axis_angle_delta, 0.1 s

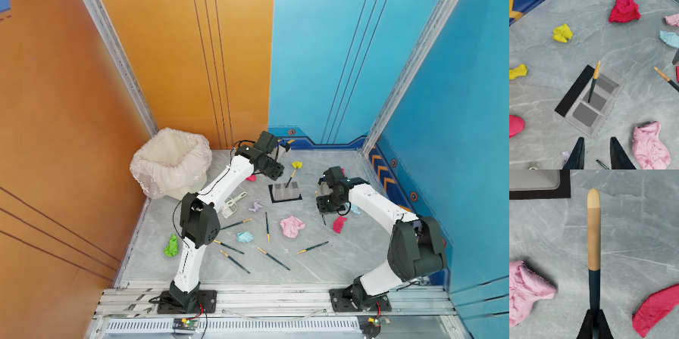R 313 -221 83, 20 12 -97, 13 -99 -9, 6. L 425 -37 203, 34 -51 -79, -75 -65 10, 23. Camera -121 64 867, 65 0 -76, -1 -100 -1

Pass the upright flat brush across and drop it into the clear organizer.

right position: 0.4 5.4 6.0; rotation: 0.50 -0.80 0.34 25.7; gripper: 0.0
left position: -6.2 2.9 3.5; rotation: 0.68 -0.12 -0.72 6.3; gripper: 3.0
